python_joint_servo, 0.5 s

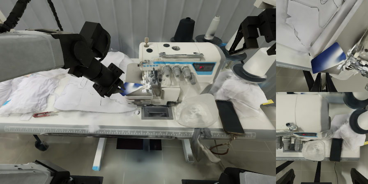R joints -12 77 99 -84 -6 -11, 274 -269 307, 47 1 -88, 1 -100 -1, 93. L joints -19 80 60 -43 16 -65, 295 78 140, 32 -41 -86, 59 -63 51, 10. Camera -9 4 468, 66 3 -75, 3 -100 -2
right.servo_j([-0.205, 1.336, 1.720, -1.472, -0.109, -0.193])
right.gripper.move(0.093)
left.servo_j([-0.327, 1.391, 1.042, -0.759, 0.288, -1.140])
left.gripper.move(0.010)

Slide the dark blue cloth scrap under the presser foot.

left.servo_j([-0.348, 1.283, 0.859, -0.405, 0.254, -1.178])
left.gripper.move(0.000)
